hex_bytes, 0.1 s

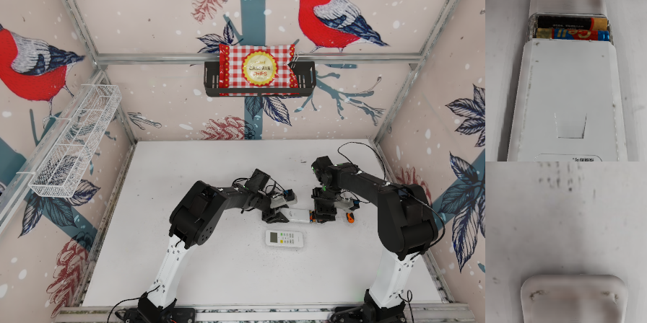R 284 850 470, -1 100 3, -8 2 -100, 74. L 163 872 475, 80 59 -7, -7 -2 -100, 56. Camera 885, 0 77 64, 100 0 0

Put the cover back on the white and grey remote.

8028048137FC80C8003788017FD8048008008008DB
